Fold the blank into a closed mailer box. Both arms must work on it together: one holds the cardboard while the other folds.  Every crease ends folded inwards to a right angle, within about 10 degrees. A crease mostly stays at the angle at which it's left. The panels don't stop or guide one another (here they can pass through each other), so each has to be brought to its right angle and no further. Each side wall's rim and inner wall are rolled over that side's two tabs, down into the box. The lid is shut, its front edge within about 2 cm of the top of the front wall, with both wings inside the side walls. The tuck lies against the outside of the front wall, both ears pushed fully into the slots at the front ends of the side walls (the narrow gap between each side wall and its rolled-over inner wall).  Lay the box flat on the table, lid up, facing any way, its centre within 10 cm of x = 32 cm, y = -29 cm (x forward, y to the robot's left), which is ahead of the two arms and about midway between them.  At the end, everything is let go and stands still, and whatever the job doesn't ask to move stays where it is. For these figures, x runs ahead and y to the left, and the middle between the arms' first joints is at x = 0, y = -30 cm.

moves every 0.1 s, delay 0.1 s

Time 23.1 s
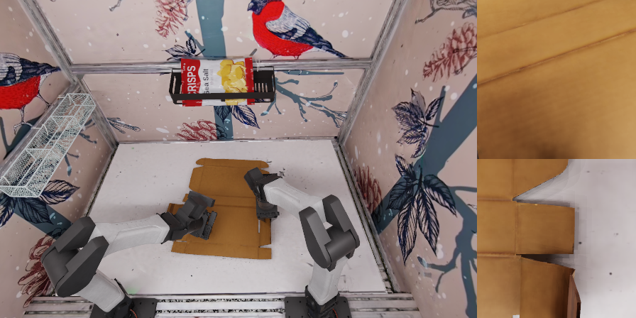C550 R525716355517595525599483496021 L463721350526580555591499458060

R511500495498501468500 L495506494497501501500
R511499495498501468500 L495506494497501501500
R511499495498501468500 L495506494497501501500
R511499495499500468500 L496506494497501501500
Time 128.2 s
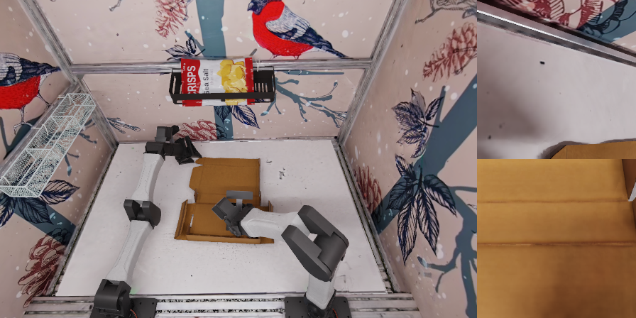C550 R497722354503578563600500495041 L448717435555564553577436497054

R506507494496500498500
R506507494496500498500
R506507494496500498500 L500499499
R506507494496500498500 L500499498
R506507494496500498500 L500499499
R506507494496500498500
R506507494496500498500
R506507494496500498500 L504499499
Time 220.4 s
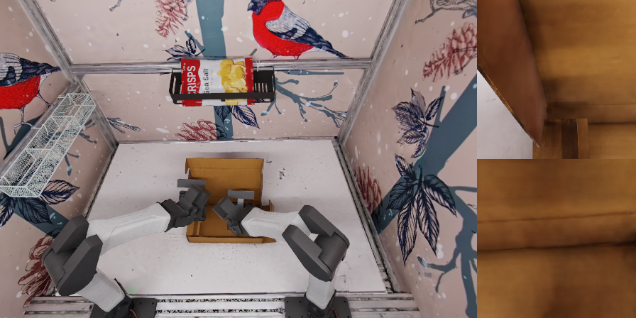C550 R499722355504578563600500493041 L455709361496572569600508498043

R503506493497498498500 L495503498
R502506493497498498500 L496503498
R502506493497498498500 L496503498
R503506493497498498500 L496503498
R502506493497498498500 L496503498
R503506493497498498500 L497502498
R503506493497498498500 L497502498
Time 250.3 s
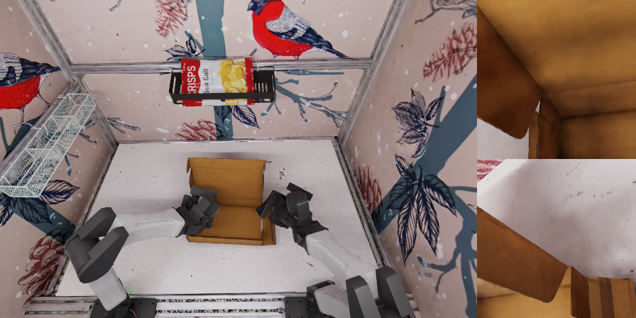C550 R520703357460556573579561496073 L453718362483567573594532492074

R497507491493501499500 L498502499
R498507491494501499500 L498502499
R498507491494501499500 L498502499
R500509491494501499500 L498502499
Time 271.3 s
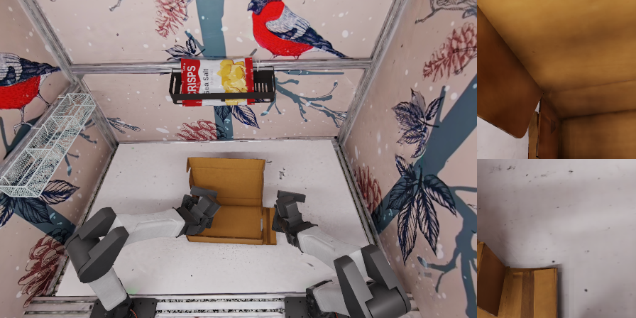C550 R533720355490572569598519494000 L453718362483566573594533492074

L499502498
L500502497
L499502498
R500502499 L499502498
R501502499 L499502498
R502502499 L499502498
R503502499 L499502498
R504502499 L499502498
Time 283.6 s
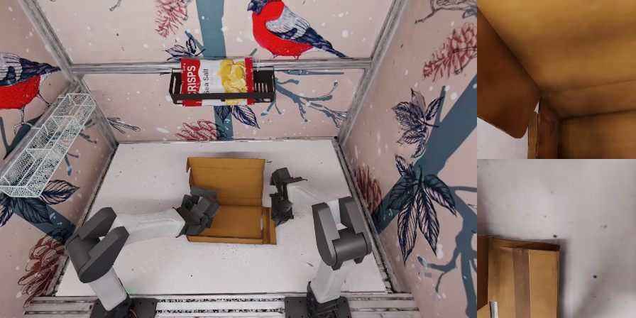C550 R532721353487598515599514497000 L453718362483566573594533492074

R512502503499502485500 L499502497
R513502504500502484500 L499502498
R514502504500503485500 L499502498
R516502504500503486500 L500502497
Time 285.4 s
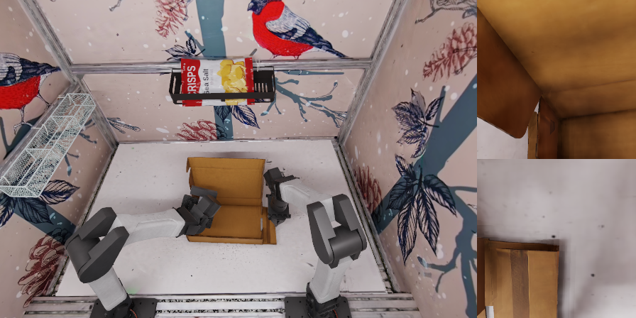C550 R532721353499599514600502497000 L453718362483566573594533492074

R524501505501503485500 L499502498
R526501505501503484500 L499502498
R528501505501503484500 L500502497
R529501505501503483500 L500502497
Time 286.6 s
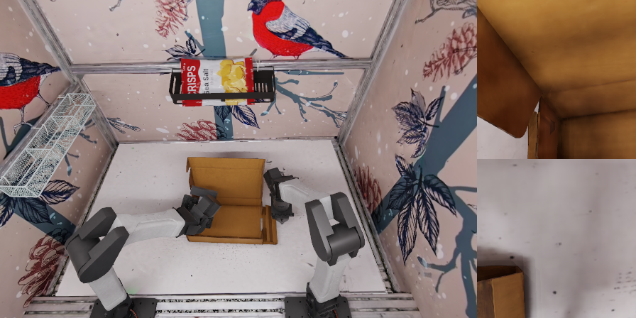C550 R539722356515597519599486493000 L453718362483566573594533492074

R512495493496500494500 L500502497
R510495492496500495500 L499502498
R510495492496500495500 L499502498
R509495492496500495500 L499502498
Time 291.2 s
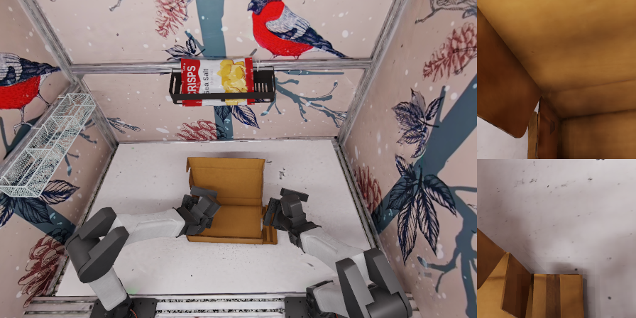C550 R529716357479567571594534496067 L453718362483566573594533492074

R498502498 L499502498
L500502497
L500502497
L499502497
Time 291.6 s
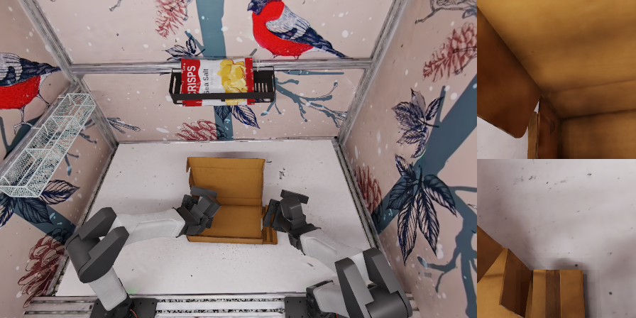C550 R528717356478567571593536495067 L453718362483566573594533492074

L499502498
L499502498
L499502497
R499502500 L500502497
R498504501 L500502497
R499506501499500500494 L499502498
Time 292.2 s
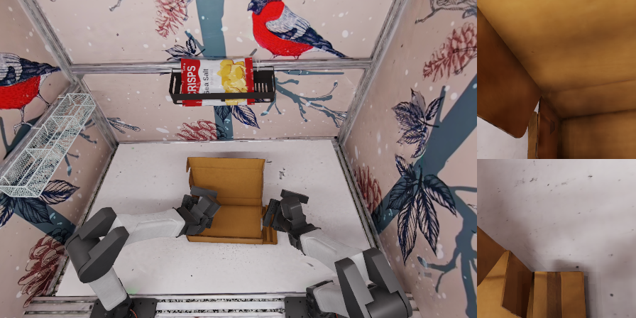C550 R528717357478566572593536495067 L453718362483566573594533492074

R500507501499500500494 L499502498
R499505501 L499502498
R497504501 L500502497
R496502501 L500502497
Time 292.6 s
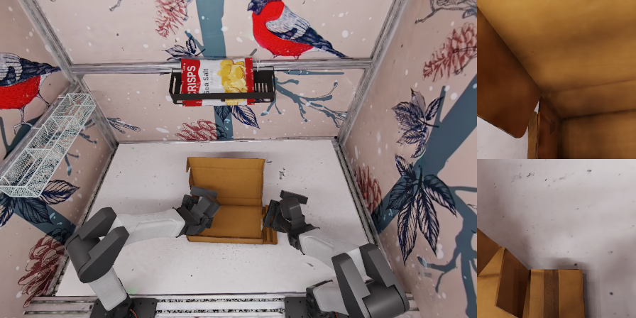C550 R528719357478567571593536495061 L453718362483566573594533492074

R495502501 L499502498
R496502501 L499502498
R498502501 L499502498
R498502501 L500502497
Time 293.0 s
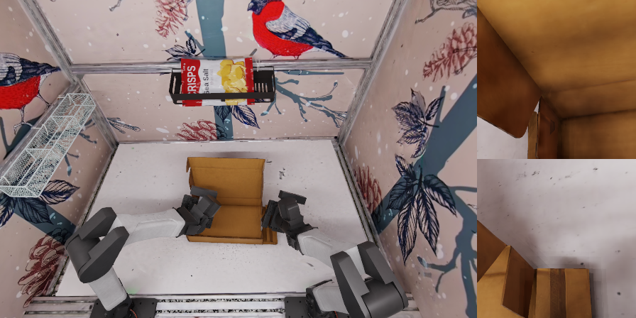C550 R526719357477566571593537496061 L453718362483566573594533492074

R499502501 L500502497
R499502501 L500502497
R499502501 L499502498
R499502501 L499502498
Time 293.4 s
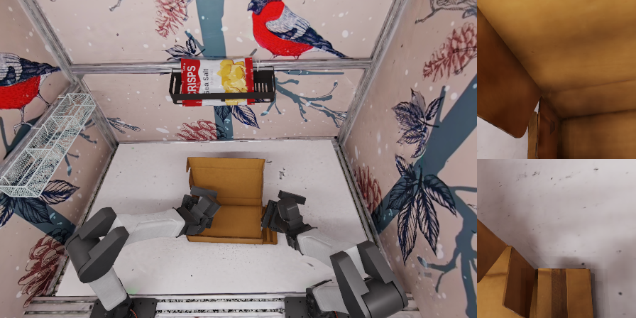C550 R526719357477566571593537495061 L453718362483566573594533492074

R499502501 L499502498
R499502501 L500502497
R499502501 L500502497
R499502501 L499502497
R499502501 L499502498
R500502500500500500495 L499502498
R501502500500500500495 L499502498
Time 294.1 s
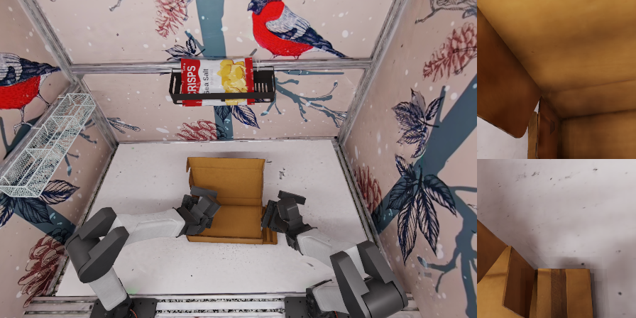C550 R526719357478566572593536495061 L453718362483566573594533492074

R501502500500500500492 L500502497
R500501500500499500494 L500502497
R501502500500499500495 L500502497
R500501500500498501492 L499502498
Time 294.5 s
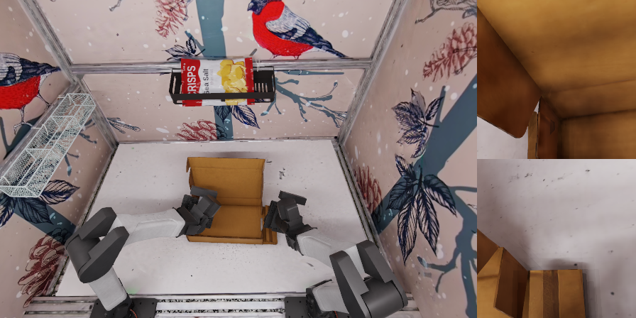C550 R528720357481567572594535493048 L453718362483566573594533492074

R500501499500498501492 L499502498
R500501499499498501495 L499502498
R499501499499497501494 L499502498
R498501498499497501495 L500502497
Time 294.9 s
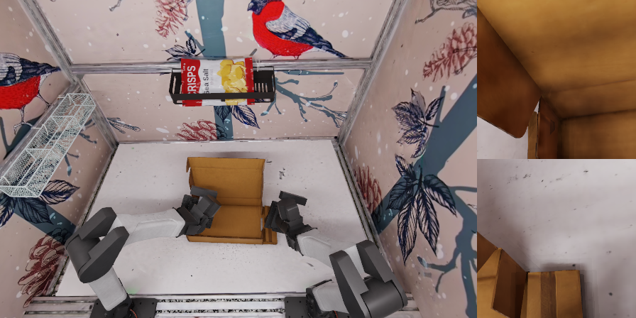C550 R528720357481566572593535493044 L453718362483566573594533492074

R498501498499497501495 L500502497
R498501498499497501506 L500502497
R498501498499497501500 L499502498
R498501498 L499502498
R498501498 L499502498
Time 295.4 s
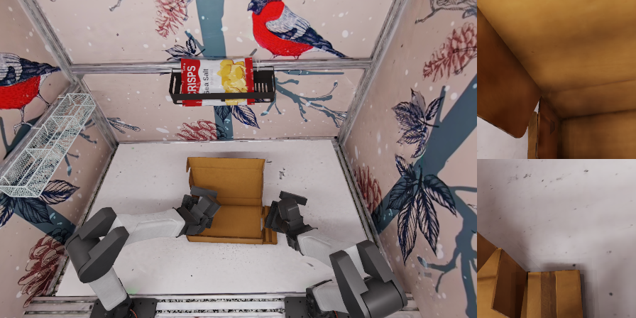C550 R528720357480566572593535493043 L453718362483566573594533492074

R498501498 L500502498
R498501498 L500502497
R498501498 L500502497
R498501496499497500500 L499502498
R497502494497497501500 L499502498
R495498494497496503500 L499502498
R492495494497495505500 L500502497
R488490494498495509500 L499502497
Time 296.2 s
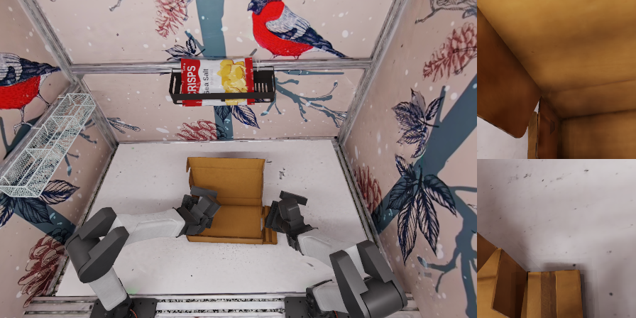C550 R528720357479566572593536493043 L453718362483566573594533492074

R485485495499494513500 L500502497
R485481495500494516500 L499502498
R484478496501495518500 L499502498
R486479496501496517500 L499502498
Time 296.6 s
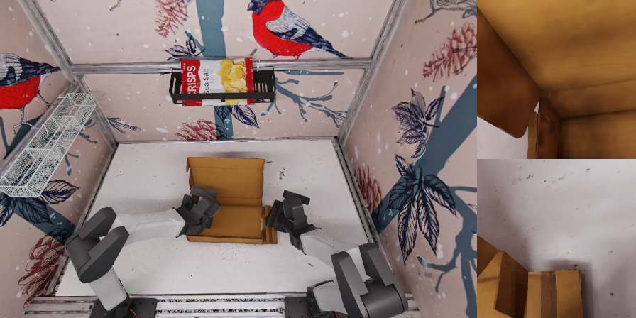C550 R528719357474565571590543494043 L453718362483566573594533492074

R489481496501498515500 L500502497
R491484497501499511500 L500502497
R493486498501499507500 L500502497
R494488500501499505500 L499502498
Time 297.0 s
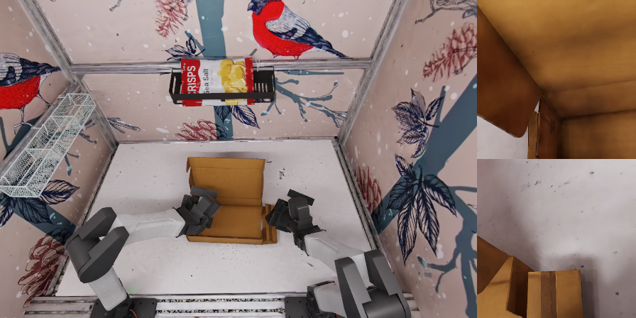C550 R528716357469563572586550493043 L453718362483566573594533492074

R494488501502499504500 L499502498
R494488501502499504500 L499502498
R494488500501499504500 L500502497
R494488501502499504500 L500502497
R494488501502499504500 L500502497
R494490501501499504500 L499502498
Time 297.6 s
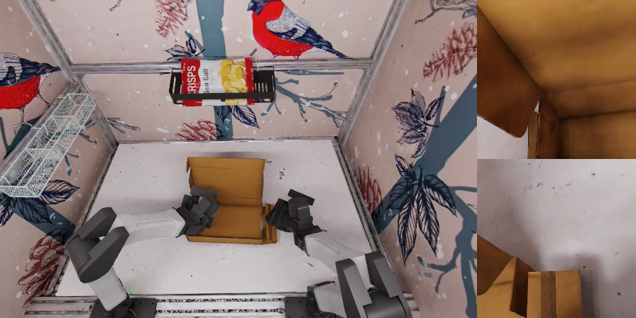C550 R527715357468562572586551494043 L453718362483566573594533492074

R495493500 L499502498
R496495501 L499502498
R497497500 L500502497
R497498500 L500502497
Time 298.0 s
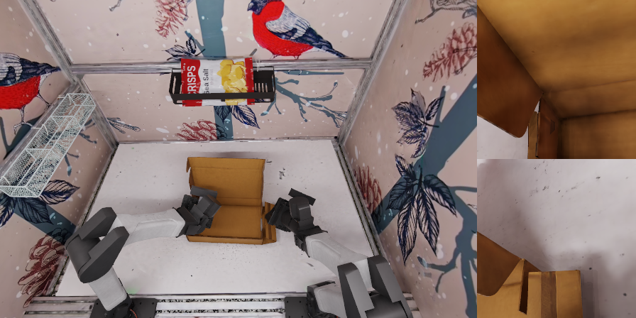C550 R527713357467560573584553494043 L453718362483566573594533492074

R497498500 L500502497
R497498501 L499502497
R498498501 L499502498
R498499500 L499502498
L500502497
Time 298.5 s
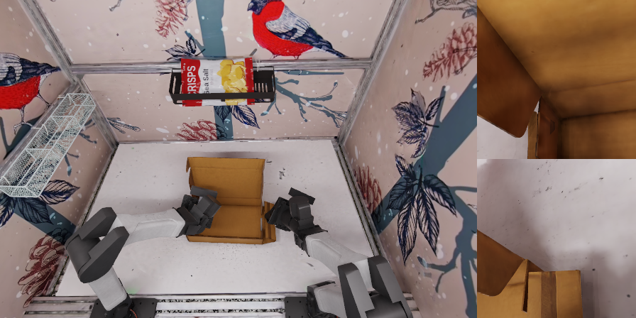C550 R526713357466560573584554494043 L453718362483566573594533493074

L501502497
L500502497
R501503497498501499500 L500502497
R503504496497502498500 L500502498
R504504495496503496500 L500502497
R505504495495504494500 L500502498
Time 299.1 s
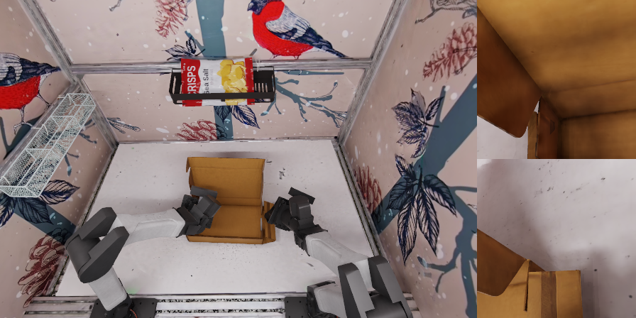C550 R526712357466560572584554495043 L453718362483566573594533493074

R509505494495507489500 L500502497
R514509494494509484500 L500502497
R520511494494511476500 L500502497
R525513494494513470500 L500502498
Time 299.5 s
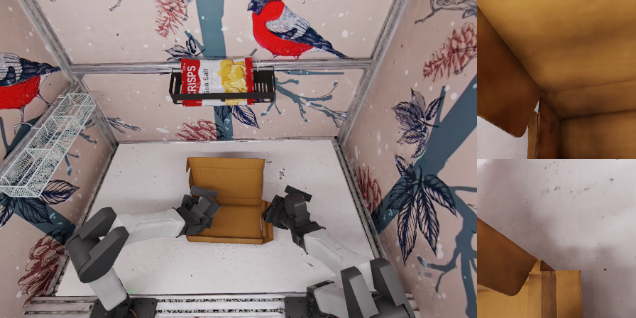C550 R524710357468562571586551494043 L453718362483566573594533493074

R526511495495512465500 L499502498
R526509497496512462500 L500502497
R519506500498509463500 L500502497
R514503502500507465500 L500502497
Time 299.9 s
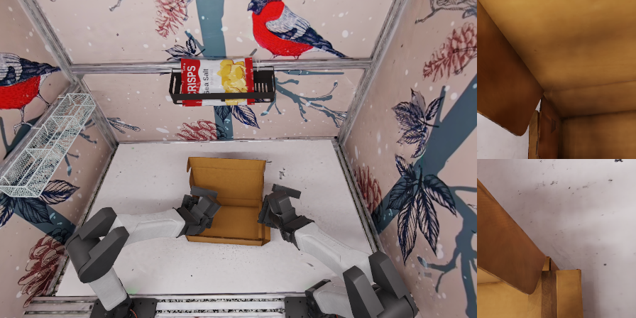C550 R521709356481569570594534492043 L453718362483566573594533492073

R507502504501504472500 L499502498
R501501505501501478500 L499502497
R500501505502501484500 L500502497
R500501506502500488500 L500502497
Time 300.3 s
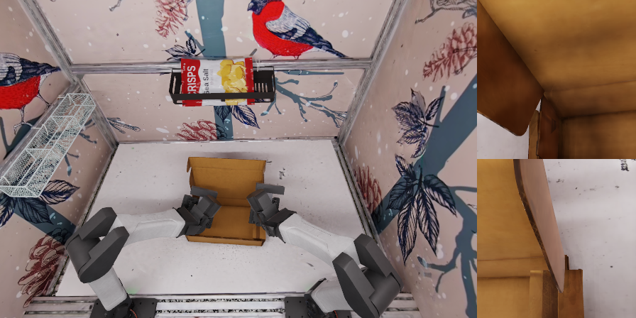C550 R516709356495573569599513494043 L453718362483566573594533492073

R501500506503500491500 L500502497
R501499506503500493500 L500502497
R503499506503500494500 L500502497
R505499506503500494500 L499502497
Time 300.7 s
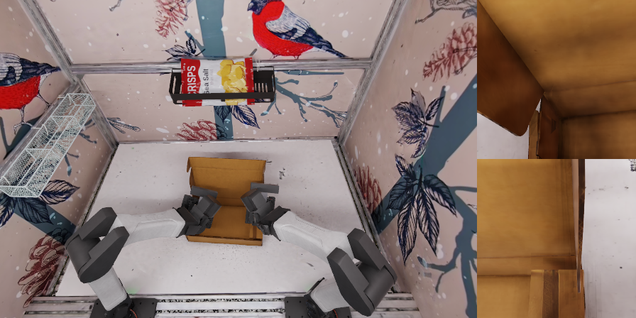C550 R513709356496573568599511495043 L453718362483566573594533492073

R506499506504501493500 L499502497
R507499506504501493500 L499502497
R507499506504501493500 L500502497
R506499506503501494500 L500502497
R506499506503501494500 L499502497
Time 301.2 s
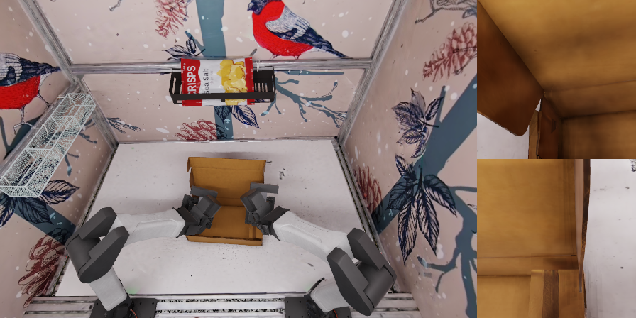C550 R513709356496573568599510495043 L453718362483566573594533492073

R507499506503501494500 L499502497
R507499505503501495500 L499502497
R507499504503501497500 L500502497
R505498504502501498500 L499502497
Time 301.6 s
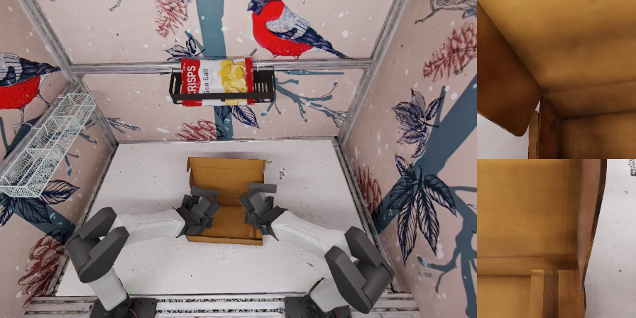C550 R514709357498572569600507496043 L453718362483566573594533492073

R504499503 L499502497
R503499503 L499502497
R502499502 L499502497
R501499502 L499501497
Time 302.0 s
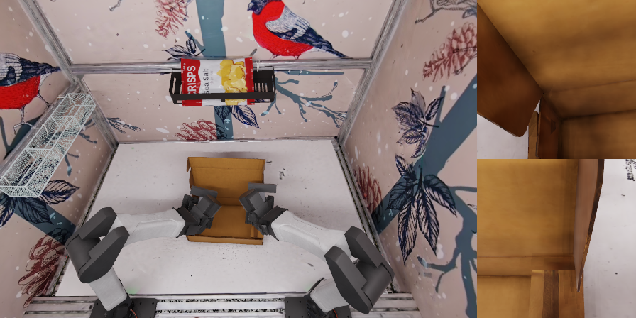C550 R514709357499572569600505497043 L453718362483566574594533493073

L499502497
L498502497
R500499501501501501514 L498502497
R500499501501501501513 L498502497
R499499501501501501509 L499501497
R499502498 L498501497
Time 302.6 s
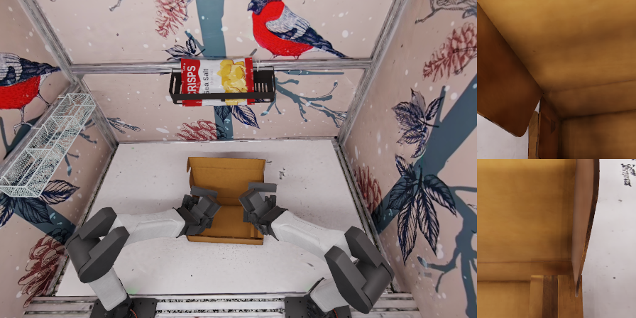C550 R514708358500570571600504496059 L453718362483566574594533493073

R499503496 L498501497
R500503496 L498501498
R500503496 L499501497
R500500496498500499500 L499501497
R501497496498499497500 L499501497
R503494496498500497500 L498501498
R505490496498500497500 L498501498
R508489497498500497500 L499501497
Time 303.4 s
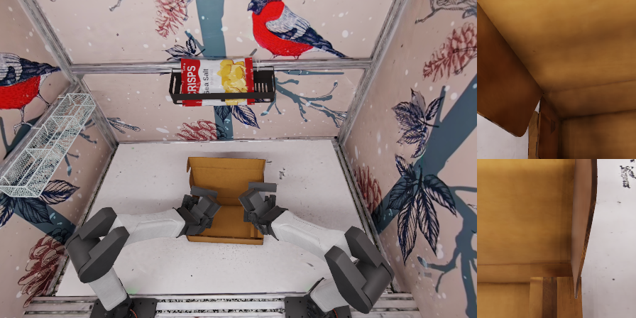C550 R515708358500570571600504495056 L453718362483566574594533493073

R511488497 L499501497
R510490497 L499501497
R511493497499500498495 L499501498
R511497497498499498495 L499501498
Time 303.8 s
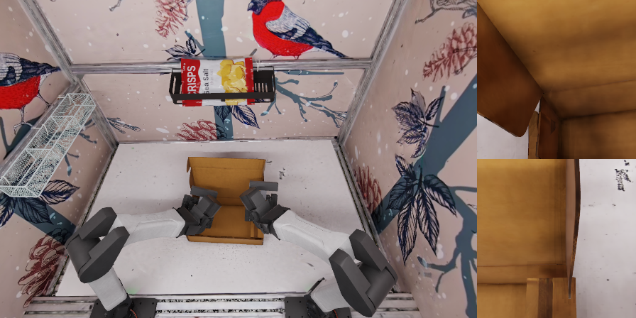C550 R516706358501570571600504495056 L453718362483566574594533493073

R511501496498499498500 L499501497
R511505495497498498500 L499501498
R508507493497498498500 L499501498
R506509492497498498500 L499501498
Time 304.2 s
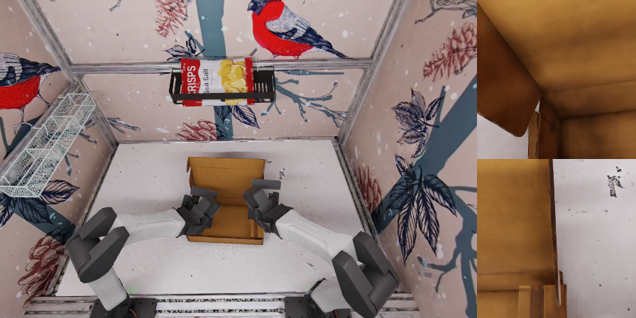C550 R518705359502569572600504494050 L453718362483566574594533493073

R504509492497497498500 L499501497
R503507493497497499500 L499501497
R502506494498497499500 L499501497
R502505495498498500500 L499501497
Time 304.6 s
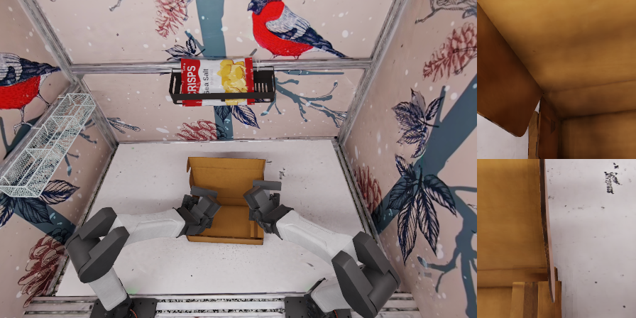C550 R519706358503570572600502494050 L453718362483566574594533493073

R502505495498498500500 L499501498
R502504495 L499501498
R501504496 L499501498
R500502497 L499501498
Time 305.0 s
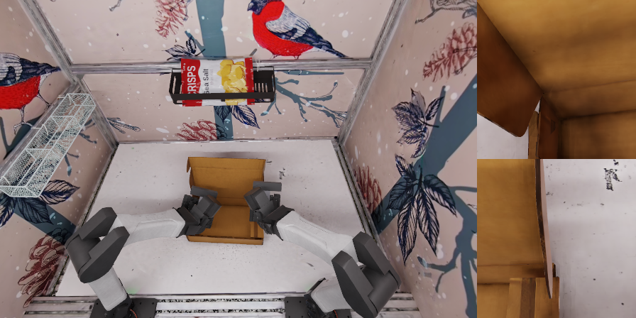C550 R520707358503571571600502495050 L453718362483566574594533493073

L499501497
L499501497
L499501498
L499501498
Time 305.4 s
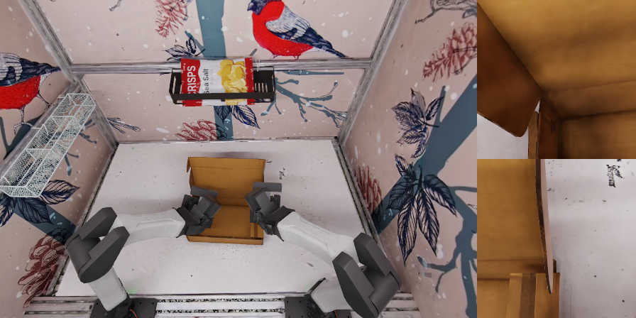C550 R519707357502571570600502496050 L453718362483566574594533493073

R500502501 L499501498
R500504500 L499501497
R499507500 L499501497
R498510500 L499501498
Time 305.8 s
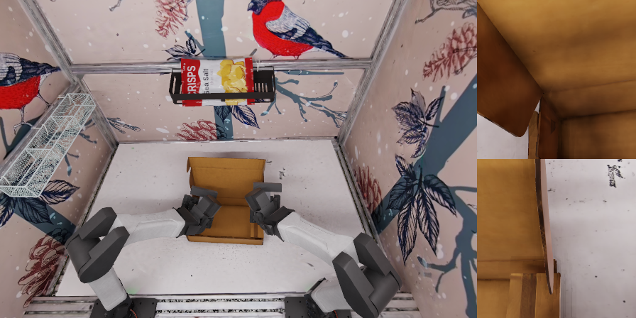C550 R519708357501571570600502496050 L453718362483566574594533493073

R497512501 L499501498
R496514501 L499501498
R497517501 L499501497
R499520500 L499501497
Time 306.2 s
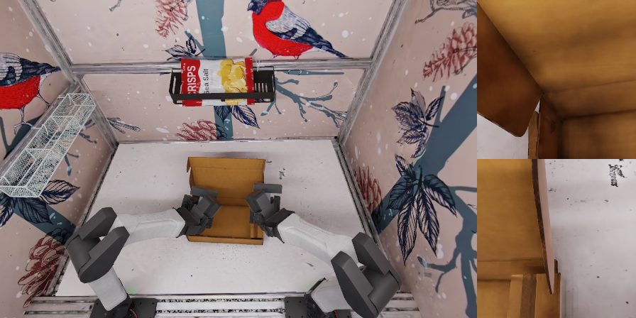C550 R519709357501570571600503496050 L453718362483566574594533493073

R500520499498501498495 L499501498
R499519499498501498495 L499501498
R499514500498500498495 L499501498
R499514499498501498495 L499501497
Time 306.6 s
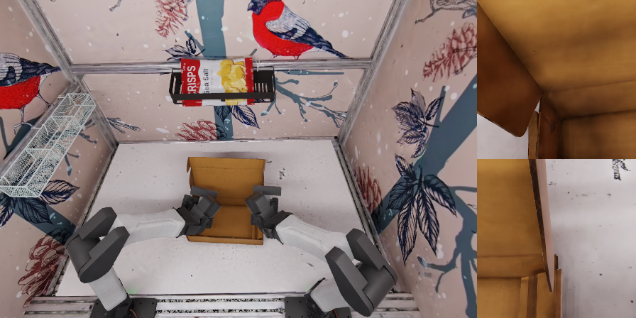C550 R519712357501570571600503496042 L453718362483566574594533493073

R499514499499501499492 L499501498
R500516499498501498492 L499501498
R501517498498501498500 L499501498
R500515499498501498492 L499501497
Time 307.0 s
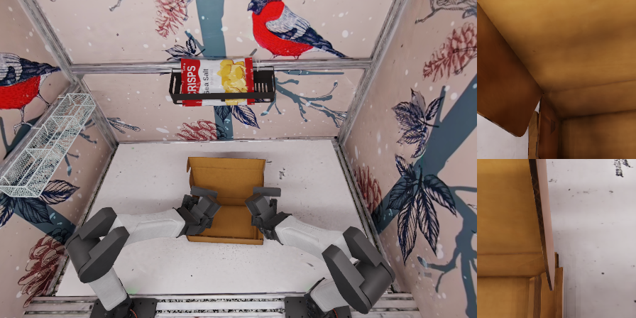C550 R519714358501570571600503496032 L453718362483566574594533493073

R501513499498501498494 L499501497
R500511499498501498493 L499501497
R501510498 L499501497
R501509498 L499501498
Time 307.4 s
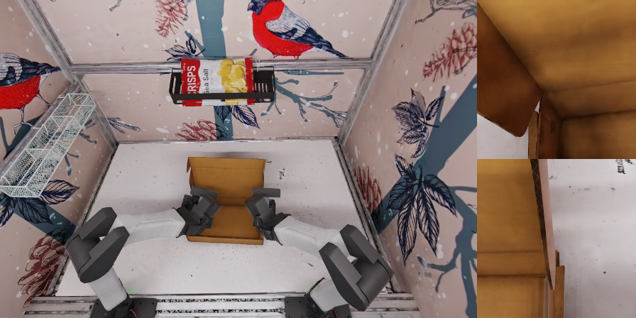C550 R519716358500570571600503496022 L453718362483566574594533493073

R501509498 L498501498
R501509498 L499501498
R501508498 L499501497
R501504499 L499501497
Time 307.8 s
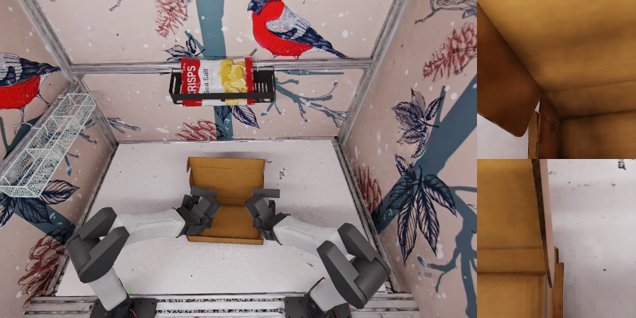C550 R519717358501571570600503496022 L453718362483566574594533493073

L499501498
L499501498
L499501498
L499501497
L499501497
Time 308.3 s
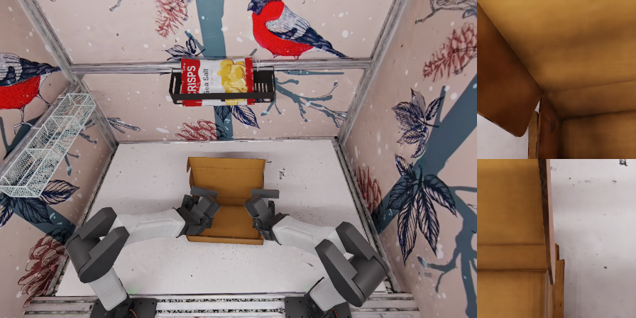C550 R519718357502572570600502496022 L453718362483566574594533493073

L499501497
R500501500 L499501498
L499501498
R500502500500500500496 L499501498
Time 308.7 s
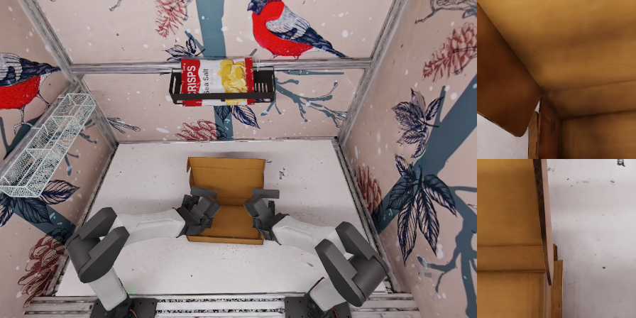C550 R519718357502571570600501495022 L453718362483566574594533493073

L499501497
R500502500500500500495 L499501498
R501502500 L499501498
R500502501501500501495 L499501498
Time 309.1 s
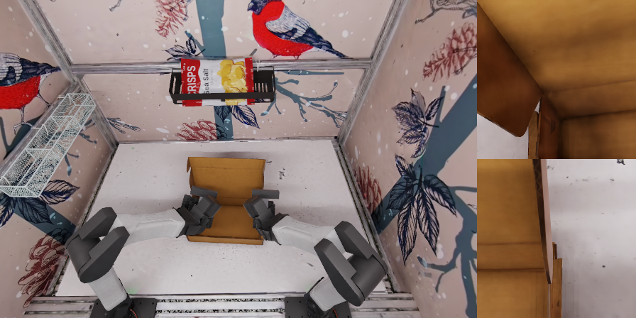C550 R519719357503572570600501495017 L453718362483566574594533493073

R500501501501500501495 L499501497
R500501501501500501495 L499501497
R500501501 L499501497
L499501498
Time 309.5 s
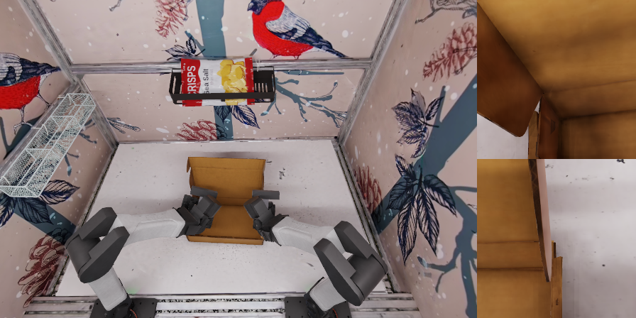C550 R519719357502571570600501495010 L453718362483566574594533493073

L499501498
L499501498
L499501497
L499501497
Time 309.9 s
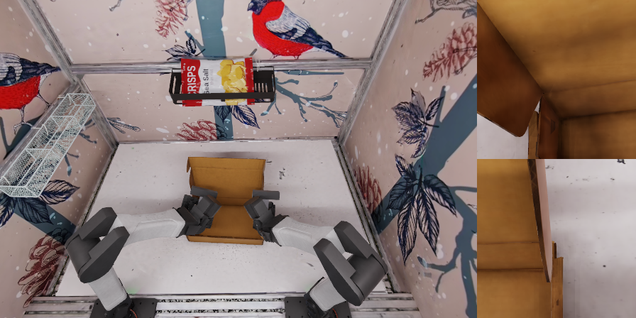C550 R519719357502571571600502495009 L453718362483566574594533493073

L499501497
L499501498
L498501498
L499501498
R499501500 L499501497
R499501500499499500521 L499501497
R500501500499499500521 L499501498
R500500500499499500511 L499501498
L499501497
